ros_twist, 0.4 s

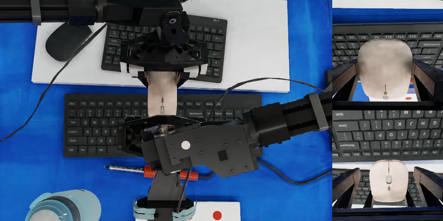R -65 -9 135, 27 0 -96, 0 100 -1, 62. L 34 -7 103, -26 -1 -97, 0 -100 1, 52. Camera -159 17 764, 20 -5 -98, 1 -100 5

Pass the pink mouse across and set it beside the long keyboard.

right_twist: {linear: {x: 0.018, y: 0.003, z: -0.037}, angular: {x: -0.01, y: 0.01, z: 0.01}}
right_gripper: {position: 0.062}
left_twist: {linear: {x: 0.000, y: 0.000, z: 0.000}, angular: {x: 0.00, y: 0.00, z: 0.00}}
left_gripper: {position: 0.037}
